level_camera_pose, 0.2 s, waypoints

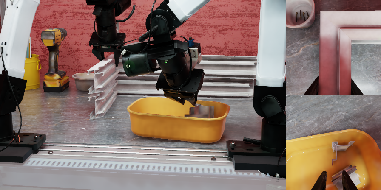R 111 262 1004, 32 73 61, 88 0 -47, 23. L -103 220 1312, 3 89 45, 99 3 -12, 37. Camera 351, 0 24 97, 100 0 0
R528565501532573561588500453023 L474555578503589545599503488037

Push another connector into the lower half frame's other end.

R528565501533573560588499453022 L475556579503589545599503488000
